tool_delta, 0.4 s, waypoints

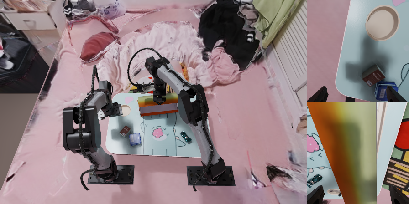R 17 838 513, 1 100 -2, 2 2 100, 92. L -242 869 410, -4 99 9, 97 1 25, 82. Camera 995, -2 87 49, 100 2 0

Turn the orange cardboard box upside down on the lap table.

R503501524498500485501 L500500500500500500501
